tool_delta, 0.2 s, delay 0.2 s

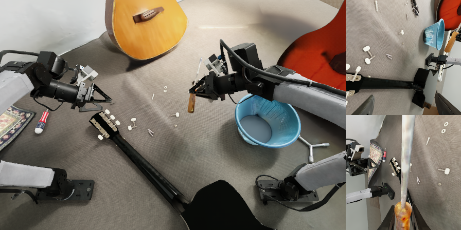R 66 507 376, -83 54 16, 56 81 17, 22. L -251 531 346, 79 61 4, 61 -78 -14, 83. Camera 734, -1 87 49, 100 2 0

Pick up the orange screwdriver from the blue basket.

R491438595542472520478 L491593579460499487501
